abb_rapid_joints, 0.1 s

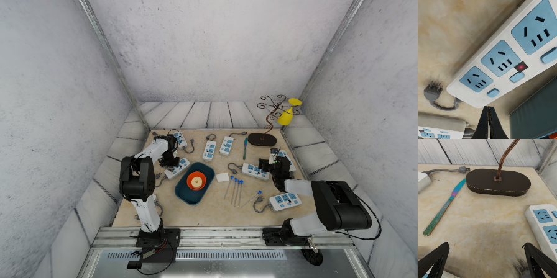R joints 0 90 26 35 4 -1, 396 -315 77, 88 -6 -48, -5 -100 5, 96. L joints -3 112 84 -69 0 -1, 334 288 65, -11 2 -99, -6 -100 -1, 0. Camera -55 60 801, 66 0 -75, -1 -100 0
T_ROB_R: MoveAbsJ [0.4,89.9,26.1,34.8,4.0,-1.2], vmax, fine, tool0;
T_ROB_R: g_MoveTo 95.6;
T_ROB_L: MoveAbsJ [-3.4,111.8,84.0,-68.7,-0.4,-0.8], vmax, fine, tool0;
T_ROB_L: g_MoveTo 0.0;

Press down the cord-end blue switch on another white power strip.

T_ROB_L: MoveAbsJ [-3.9,111.8,83.5,-68.5,0.3,-0.8], vmax, fine, tool0;
